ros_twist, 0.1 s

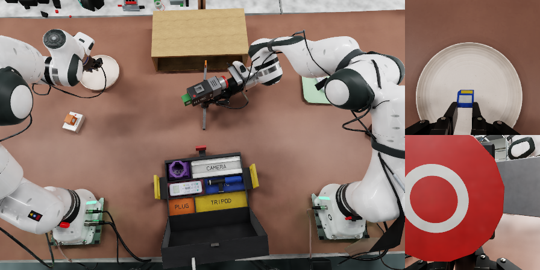R 427 1 110, -45 89 -6, 89 45 0, 27. L 608 513 93, 33 9 -94, 25 -97 -1, 22. Camera -57 17 1048, 33 0 -94, -2 -100 0

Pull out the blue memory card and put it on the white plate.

right_twist: {linear: {x: 0.000, y: 0.000, z: 0.000}, angular: {x: 0.00, y: 0.00, z: 0.00}}
right_gripper: {position: 0.000}
left_twist: {linear: {x: 0.003, y: -0.001, z: 0.003}, angular: {x: 0.00, y: 0.00, z: 0.00}}
left_gripper: {position: 0.000}
